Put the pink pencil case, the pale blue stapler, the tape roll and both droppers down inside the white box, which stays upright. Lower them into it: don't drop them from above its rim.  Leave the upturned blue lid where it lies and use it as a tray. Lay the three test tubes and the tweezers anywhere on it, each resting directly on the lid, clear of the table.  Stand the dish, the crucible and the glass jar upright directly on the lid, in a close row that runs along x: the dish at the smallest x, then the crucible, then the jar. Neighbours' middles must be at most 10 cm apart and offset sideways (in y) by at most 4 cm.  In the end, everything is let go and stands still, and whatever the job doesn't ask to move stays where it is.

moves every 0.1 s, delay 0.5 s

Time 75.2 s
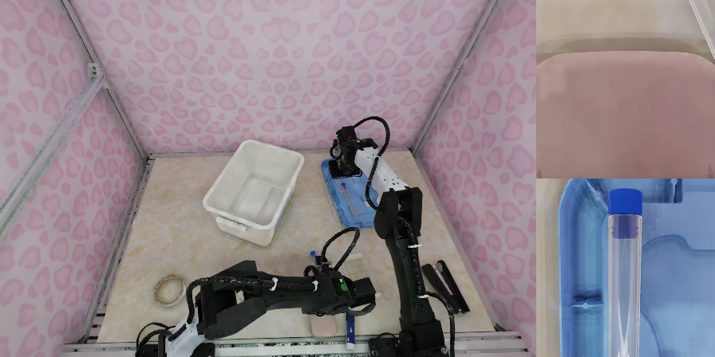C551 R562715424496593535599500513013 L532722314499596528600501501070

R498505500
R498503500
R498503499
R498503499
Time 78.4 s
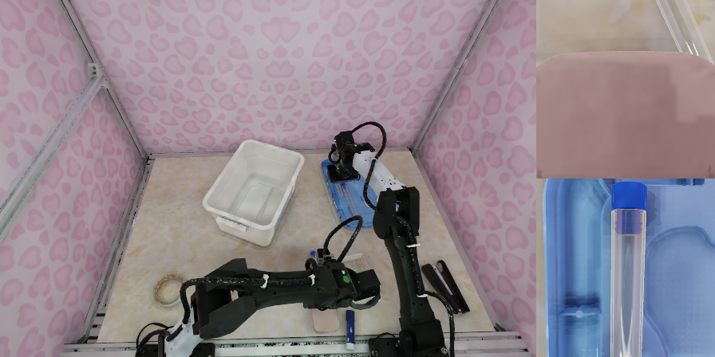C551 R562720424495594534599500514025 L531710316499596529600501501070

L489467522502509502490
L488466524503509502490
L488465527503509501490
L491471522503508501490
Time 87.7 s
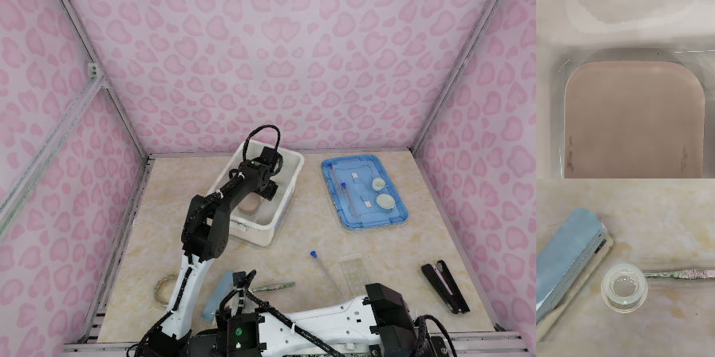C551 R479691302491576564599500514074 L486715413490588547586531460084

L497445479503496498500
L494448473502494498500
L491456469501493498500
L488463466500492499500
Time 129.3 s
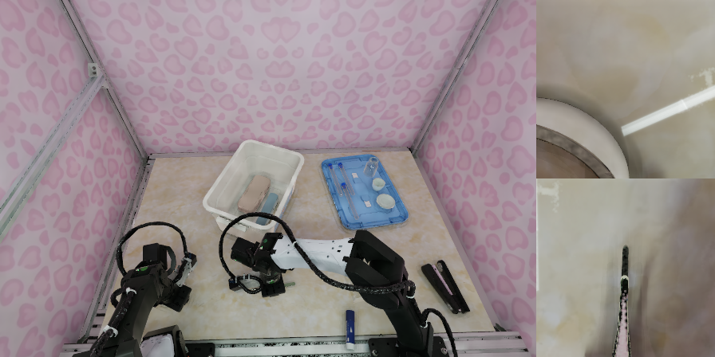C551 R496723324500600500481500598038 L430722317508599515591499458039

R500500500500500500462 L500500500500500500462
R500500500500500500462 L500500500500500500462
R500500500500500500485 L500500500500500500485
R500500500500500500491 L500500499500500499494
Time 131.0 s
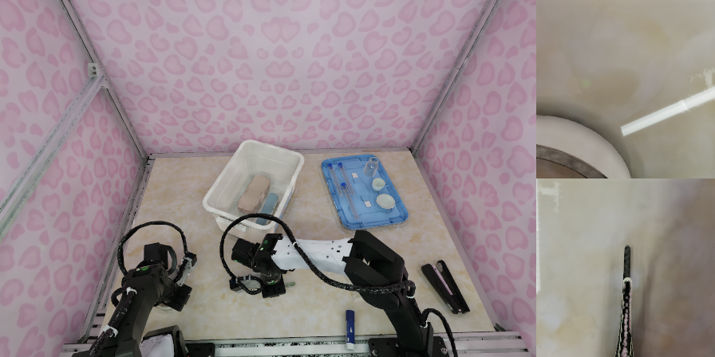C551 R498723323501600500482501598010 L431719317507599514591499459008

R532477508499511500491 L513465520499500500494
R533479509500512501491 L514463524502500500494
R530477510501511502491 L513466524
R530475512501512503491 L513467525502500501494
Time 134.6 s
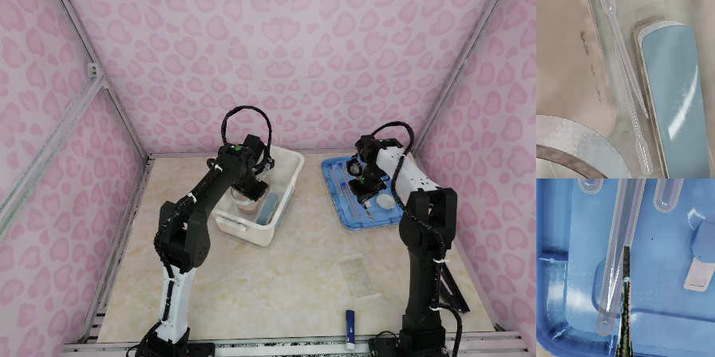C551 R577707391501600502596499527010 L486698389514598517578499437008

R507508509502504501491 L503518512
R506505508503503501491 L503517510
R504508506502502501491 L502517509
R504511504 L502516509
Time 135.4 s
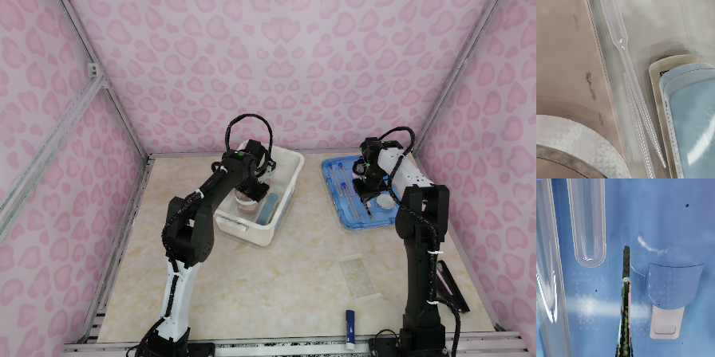C551 R581715395501600500599499516010 L487705394516597520578500437008

R505507503 L502512507
R505505502 L502509507
R504503503 L502507506
R504502502 L502506506
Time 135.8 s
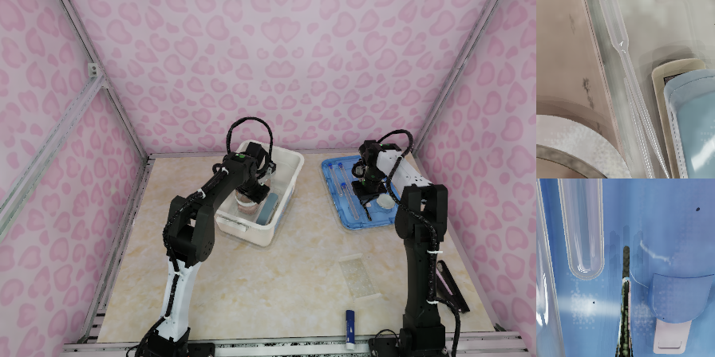C551 R581718395501600499599499516010 L487708395517596520578500437008

R504502502 L502506506
R504502501 L502507506
R503502501 L501506505
R502501501 L500503504
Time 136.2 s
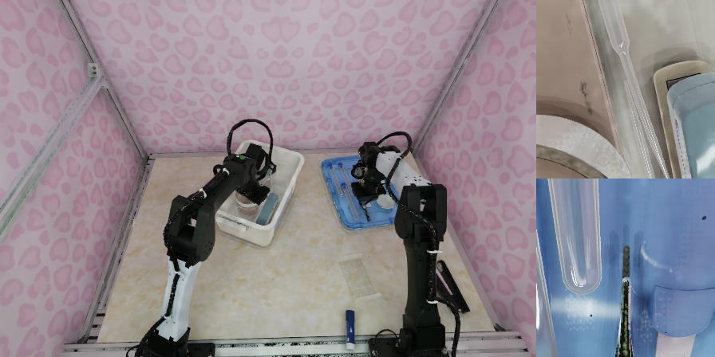C551 R581720395501600500599499516010 L487709395517596521578500437008

L500500503
L500499502
hold
hold
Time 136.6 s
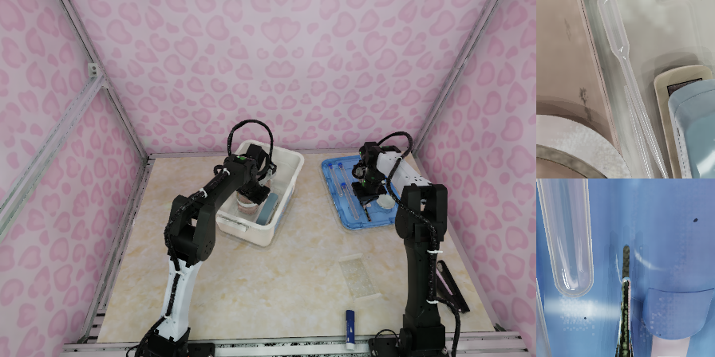C551 R582720396501600500599499515010 L488711396517596521577500437008

hold
R500500501501500500516 L500499500500500500516
R500500501501500500516 L500499500500500500516
R500500500500500500513 L500499500500500500513
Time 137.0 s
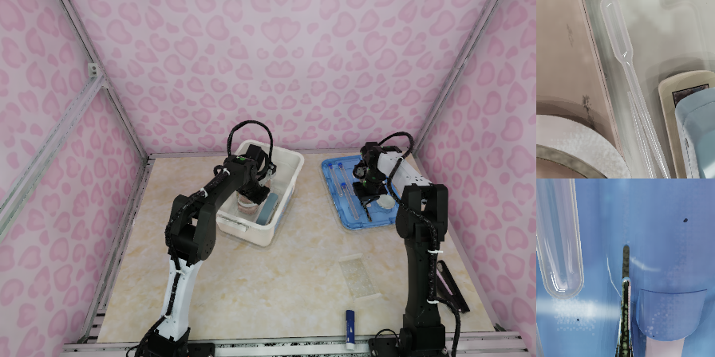C551 R583720396500600500599500514010 L487711397518596521577500436008

hold
hold
hold
R500485500 L499486498
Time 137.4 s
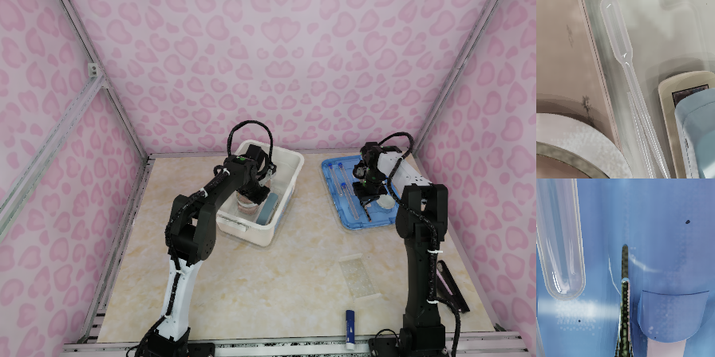C551 R582720396500600500599500514024 L487711397518596521577500436022

R500472500 L498473496
R501454503504499500500 L495456492
R502442504507498501500 L493443488
R504435504510495502500 L490435480
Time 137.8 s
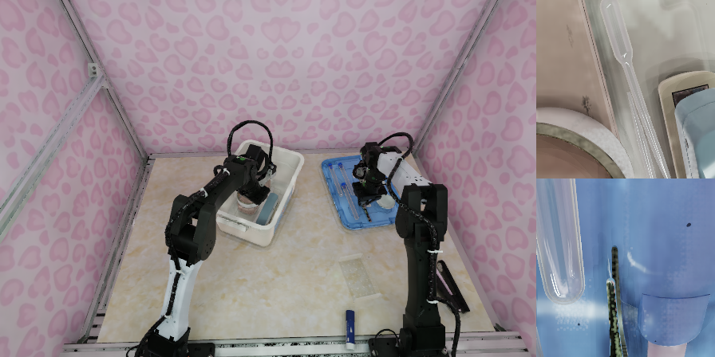C551 R582721396500600500599500514024 L487711396518596521577500436022

R505424506513494503500 L488428473
R506413511519492504500 L486424467
R504426508516493503500 L489440474
R503427507517492503500 L489444472
R502428507518491503500 L488447470
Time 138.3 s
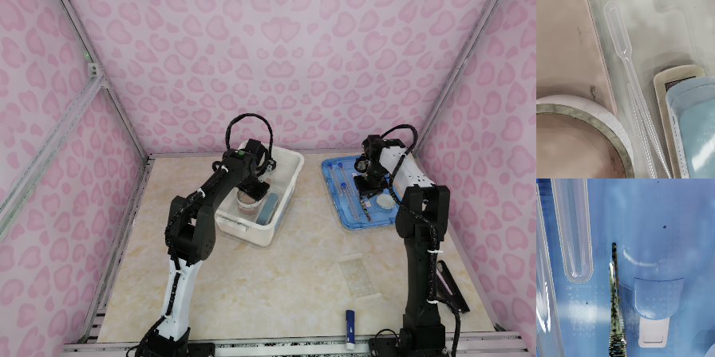C551 R583712398500600503599500515024 L487703395517597520577499436022

R503423510522489504500 L486443464
R502435506518491503500 L488450471
R501447501514494502500 L491461479
R498461498510495501500 L494475486
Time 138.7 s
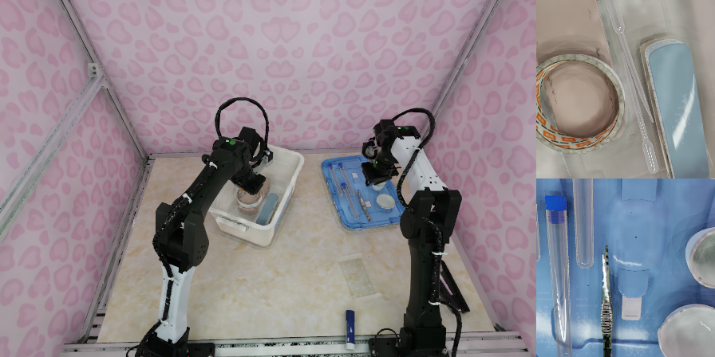C551 R585695402497599515598501519024 L484686389518596521577500436022

R496471496507496501500 L496486490
R496473497507497500500 L497487492
R496473497506497500500 L498487494
R498475497506498500500 L498487495
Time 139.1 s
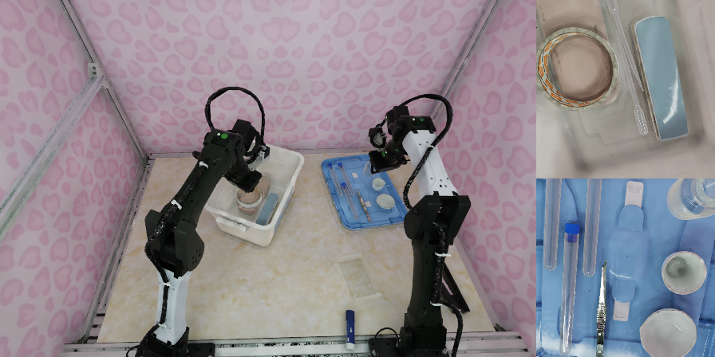C551 R587683405493596528597500524024 L481675383518596521577500436022

R499482499504499500500 L499487497
R499491500 L499489498
R499498501 L500494499
R500503501
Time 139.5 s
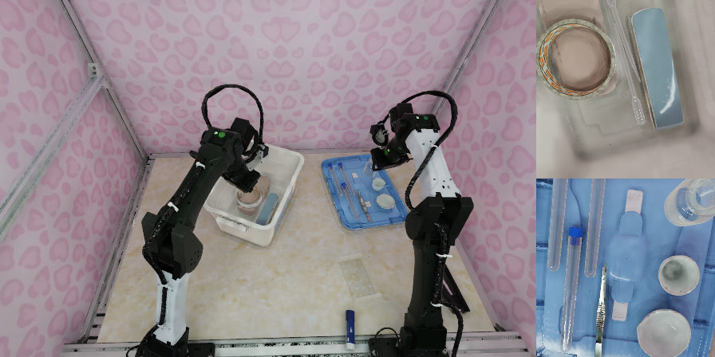C551 R587680405492595529596500526024 L481674381517597519577499436022

R500503501 L500504501
R500503501 L500504501
R500503501 L500504501
R500503502 L500504501
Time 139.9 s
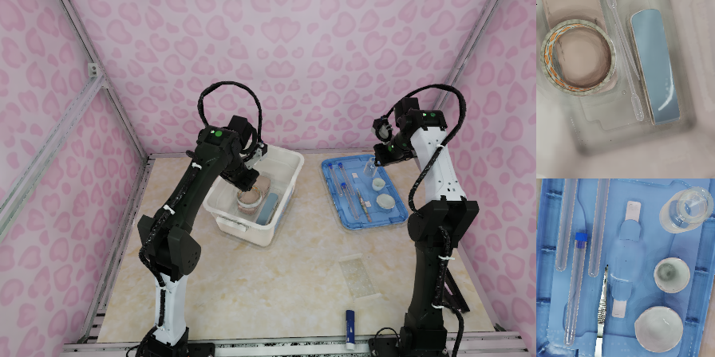C551 R587675404491594533596499527024 L480670380518596522577500436022

R500503502 L501504501
R500502502 L500504501
R500504501 L500504501
R500505501 L500504501
R500507500 L500504501
R500506501 L500504501
R500506501 L500504500
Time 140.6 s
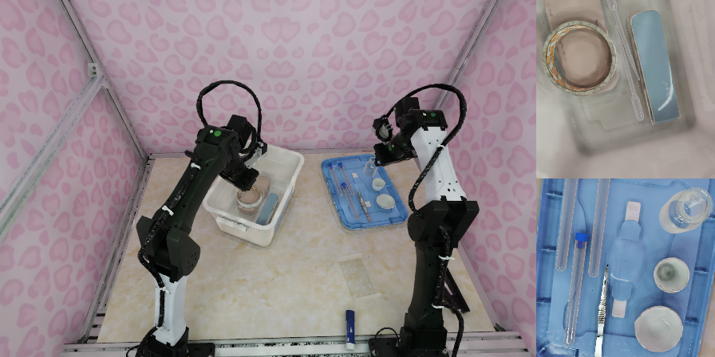C551 R587674404491594534596499527024 L480670380518596522577500436022

R500506500 L500504500
R500505501 L500504500
R500503500 L500503501
R500503500 L501502501
R500502500 L501502501
R500502500 L501502501
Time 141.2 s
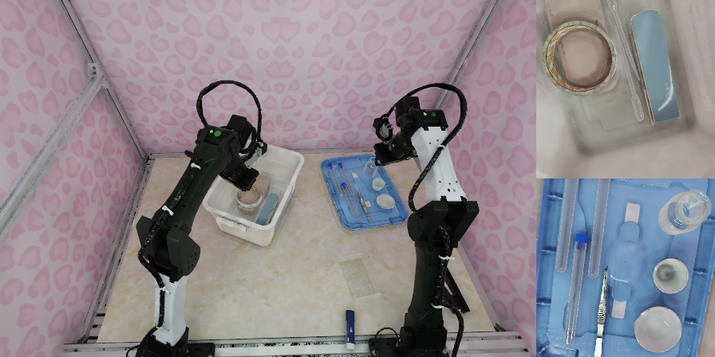C551 R587675404491594534596499527024 L480670380518596522577500436022

L501502501
L501502501
R500502500
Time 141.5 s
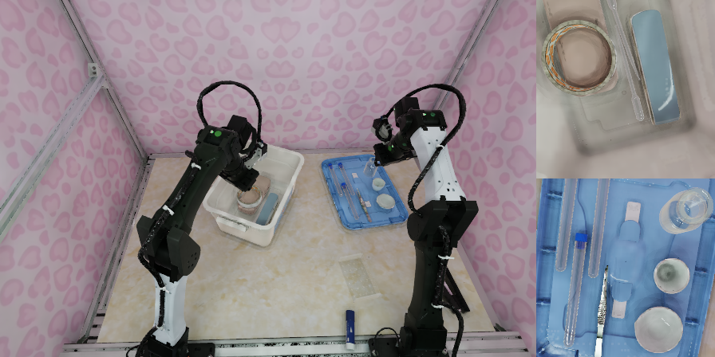C551 R587675405491594533596499527024 L480671380518596522577500436022

done
